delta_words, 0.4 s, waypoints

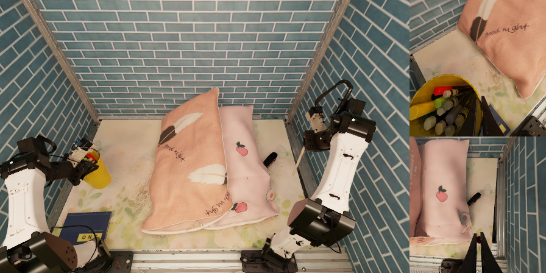R 368 572 440, -5 86 50, 100 2 5, 9. L -401 640 383, 41 73 55, 78 3 -62, 8. Camera 883, 0 77 64, 100 0 0

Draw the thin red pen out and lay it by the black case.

R right 24 down 41 away 23 tipnear 9 cw 6 tipright 1 close 5 L left 46 down 3 away 38 tipaway 1 ccw 10 tipleft 1 close 8
